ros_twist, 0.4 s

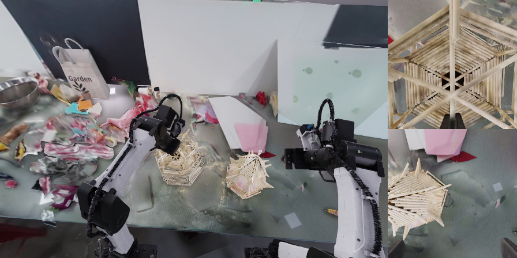R 278 -330 301, 47 -1 -88, 0 -100 1, 94. L 367 135 217, 30 -19 -93, -53 -85 0, 5. Camera -51 44 849, 64 0 -77, 3 -100 2

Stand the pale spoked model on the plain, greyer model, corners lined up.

right_twist: {linear: {x: 0.000, y: 0.000, z: 0.000}, angular: {x: 0.00, y: 0.00, z: 0.00}}
right_gripper: {position: 0.094}
left_twist: {linear: {x: 0.002, y: -0.003, z: -0.016}, angular: {x: 0.01, y: -0.01, z: -0.03}}
left_gripper: {position: 0.000}
